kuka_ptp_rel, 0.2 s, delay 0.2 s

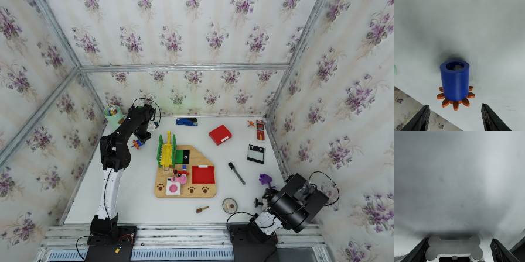R joints -52 87 36 -53 -13 48, 122 -397 17, 3 33 -94, -98 19 3, 72. L joints -11 144 135 -81 -21 34, 489 275 80, 7 36 -93, -69 -66 -30, 61. Camera -127 -60 887, 64 -1 -77, -1 -100 0

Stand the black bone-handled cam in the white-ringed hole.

R: PTP_REL {A1 0.02, A2 0.07, A3 -0.13, A4 0.16, A5 -0.02, A6 -0.06}
R: GRIP(72.0)
L: GRIP(62.2)
